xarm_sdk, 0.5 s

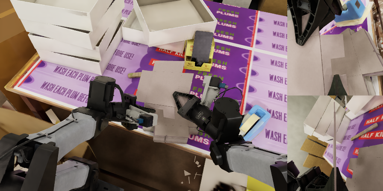R 316 57 180, 54 83 -15, 42 -42 -81, 1. L 268 119 127, 56 -72 -40, -69 -15 -71, 0. Camera -118 1 764, 55 21 -81, 35 -94 0
right.set_servo_cartesian([316.2, 56.7, 180.2, -100.5, -34.8, -27.2])
right.set_gripper_position(11)
left.set_servo_cartesian([267.9, 119.3, 127.0, -119.7, -35.7, -123.7])
left.set_gripper_position(0)

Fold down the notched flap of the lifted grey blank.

right.set_servo_cartesian([315.8, 55.8, 179.5, -100.4, -34.7, -27.5])
right.set_gripper_position(0)
left.set_servo_cartesian([305.6, 120.9, 125.2, -122.7, -37.2, -118.4])
